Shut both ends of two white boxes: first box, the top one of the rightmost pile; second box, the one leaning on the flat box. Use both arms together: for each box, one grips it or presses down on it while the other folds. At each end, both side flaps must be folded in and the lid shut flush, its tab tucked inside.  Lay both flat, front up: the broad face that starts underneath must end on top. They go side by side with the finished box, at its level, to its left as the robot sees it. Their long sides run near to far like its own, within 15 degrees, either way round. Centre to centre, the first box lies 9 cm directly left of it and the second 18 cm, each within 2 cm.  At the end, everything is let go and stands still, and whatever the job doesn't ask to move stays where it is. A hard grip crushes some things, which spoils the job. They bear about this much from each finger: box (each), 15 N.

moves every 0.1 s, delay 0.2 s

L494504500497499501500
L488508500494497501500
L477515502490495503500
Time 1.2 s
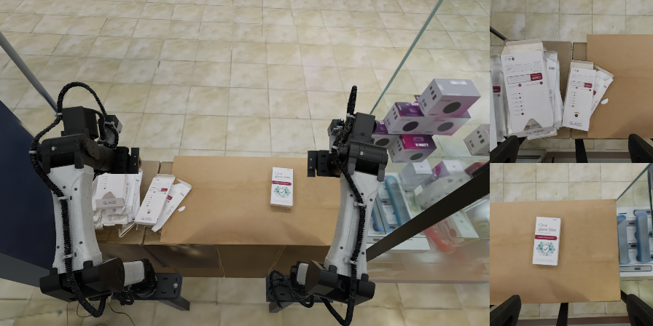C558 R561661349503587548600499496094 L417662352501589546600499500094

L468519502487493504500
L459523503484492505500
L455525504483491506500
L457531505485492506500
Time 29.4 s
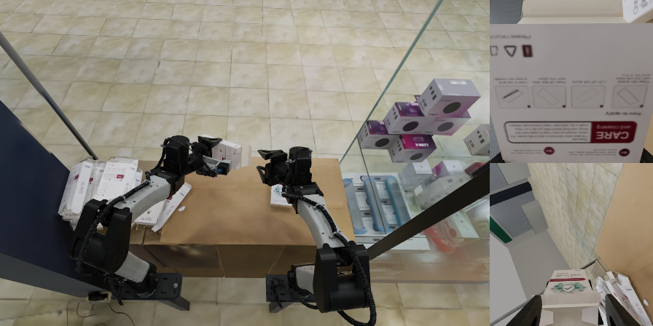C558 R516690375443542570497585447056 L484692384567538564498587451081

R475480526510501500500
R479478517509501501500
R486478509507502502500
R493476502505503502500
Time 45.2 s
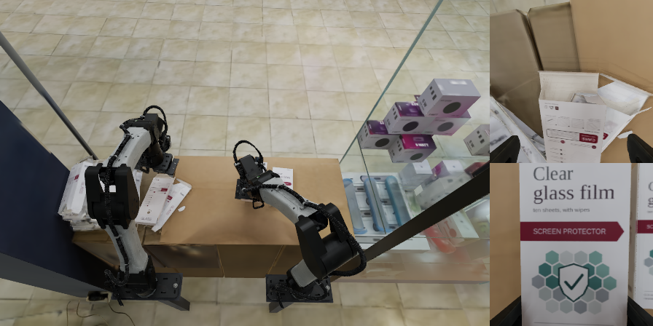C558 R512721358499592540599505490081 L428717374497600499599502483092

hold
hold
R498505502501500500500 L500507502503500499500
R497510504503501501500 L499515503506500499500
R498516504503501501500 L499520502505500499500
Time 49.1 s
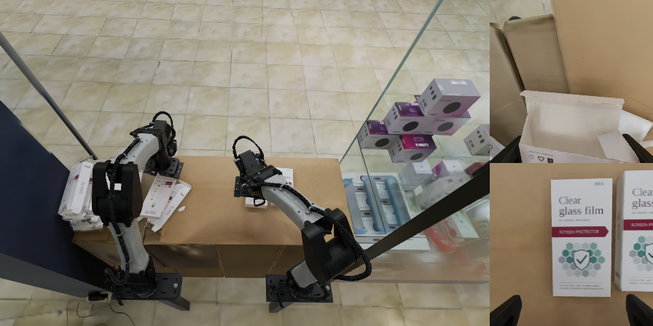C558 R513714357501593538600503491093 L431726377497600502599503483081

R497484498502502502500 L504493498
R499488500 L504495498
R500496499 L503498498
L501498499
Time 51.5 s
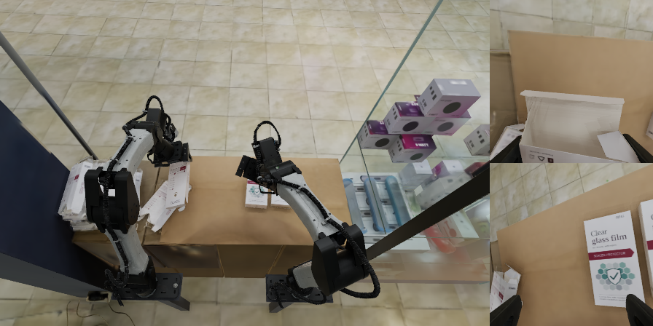C558 R509698367471580552587545479093 L447711386533592521594465505081

R469483532505498541500 L535459552524486462500
R471481528505495541500 L537453549523490460500
R472478524506493541500 L539450543523493459500
R476475517506489541500 L539449534521497459500
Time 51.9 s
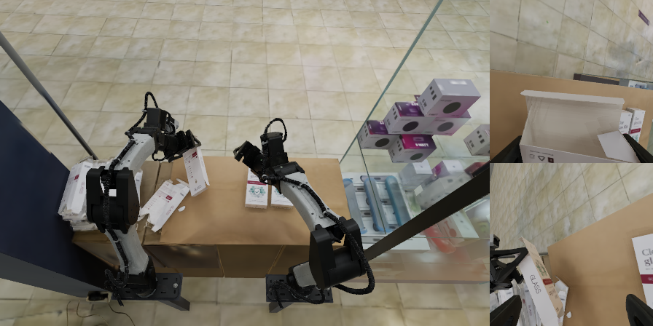C558 R501692379446559560561577480093 L457707400555572543573434516081

R479474511506486540500 L539452524519501459500
R484475502506483537500 L539454512517506461500
R487476495506480535500 L538458504515509463500
R491479484505478531500 L536466493512513466500
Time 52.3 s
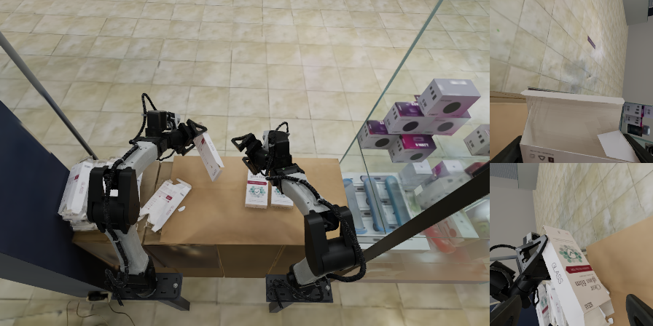C558 R497688384429537560534593484093 L465699407570547554547413514081

R495483477505476528500 L533472484510515468500
R500488468505474523500 L528479478507515473500
R503493462505472519500 L524482475505514477500
R506502458502473515500 L519485477504512483500
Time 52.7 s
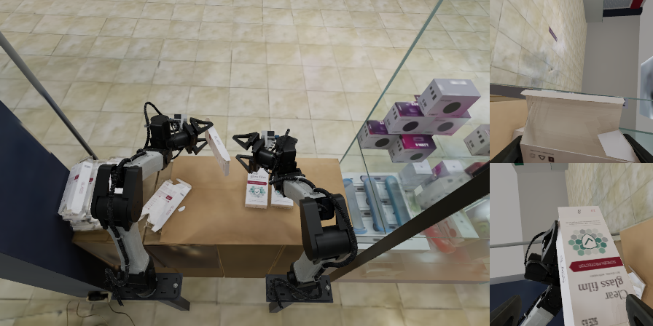C558 R495684383414512549507599488093 L474694406584521551517402511081

R508509455499474511500 L515490479502510487500
R502513468495483507500 L510495485502507492500
R496512481493492504500 L506500490502505495500
R493508488496495501500 L504501492503504497500
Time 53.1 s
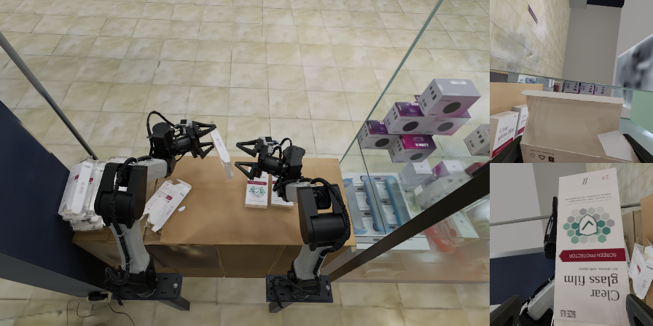C558 R496685375405498531494599486093 L478692401590508544502401514081

R492508489498496500500 L504502493504504498500
R495509490499496500500 L504501493504503499500
R498509492499497500500 L503501493505503499500
R500509493 L503501493505503499500
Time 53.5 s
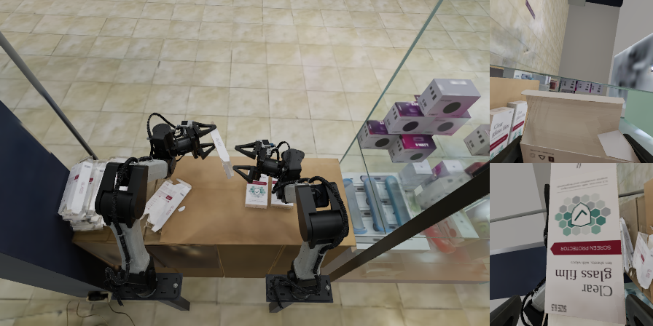C558 R495685373404497527492598483093 L479692400590507543499401517081

R500509493 L503501493505503499500
R500509493 L503500494505503500500
R499509493 L503497496505502500500
R499507495 L502495498505501500500
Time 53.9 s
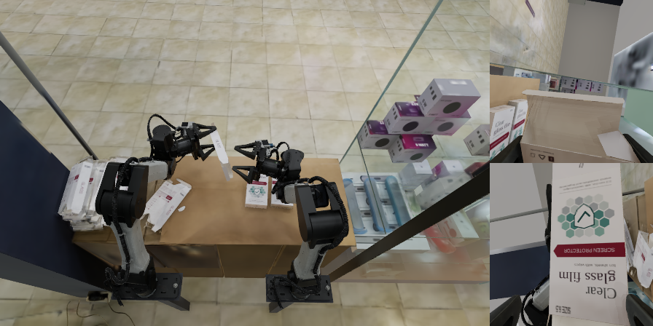C558 R494686372404497527492598483093 L479693399591506542499402517081

R499504496 L501496499504501500500
R500501497 L500498500
R500501498
hold
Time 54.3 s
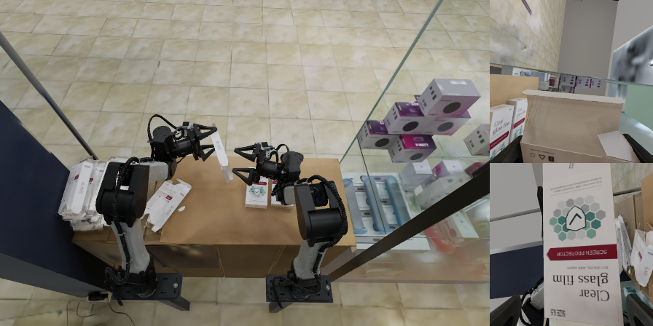C558 R494687371404497526492598482093 L480692398592504540499401513081

hold
hold
hold
L500499501501501499500
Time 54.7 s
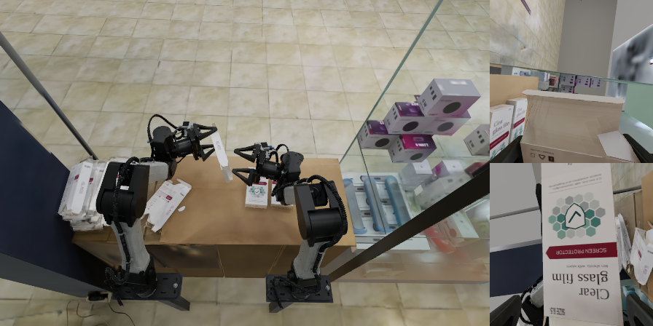C558 R494687371403497525492598482093 L480692398592504540499401513081

L501498500501502498500
L502498500500503497500
L503496501499503495500
L503496502498503495500
L503496503497502495500
R498500501 L502493503498501496500
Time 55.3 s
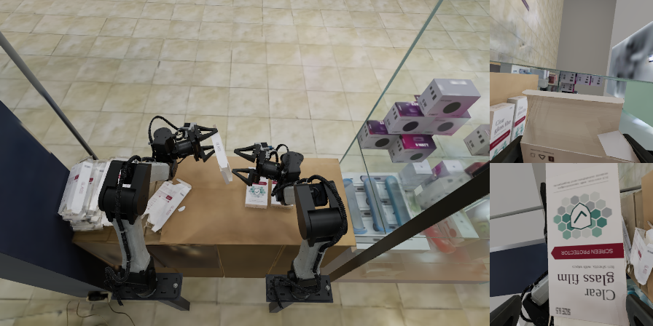C558 R494687371403497525492598482093 L480694398593503538497401514081

R496500501499501500500 L501491503
R492500501 L501490503
R489499501 L501491503
R487499502 L501492504
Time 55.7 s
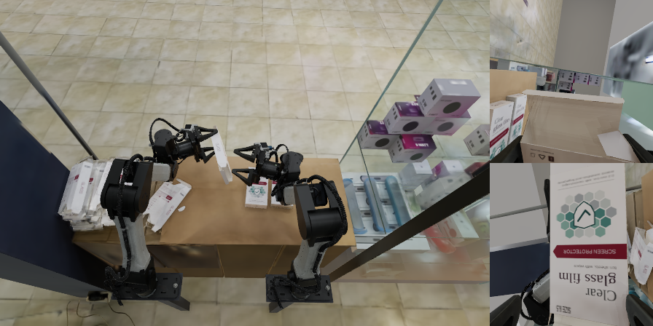C558 R494687371403497525492598482093 L480695398593501537495402517081

R487499504499503500500 L501492504
R486499505499504500500 L501493504
R486499506500504500500 L501495503
R487499506500504499500 L501497502
